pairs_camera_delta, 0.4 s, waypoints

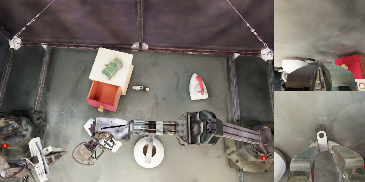R -125 195 984, -4 39 92, -78 -59 21, 18. L -274 232 936, 64 -5 77, -45 -84 31, 0. Camera 1037, 0 -34 -94

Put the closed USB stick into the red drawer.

R: position x=-1 y=-92 z=-73 rotation rx=+7.1 ry=-12.7 rz=-11.3 grip=-13 | L: position x=+0 y=+0 z=+0
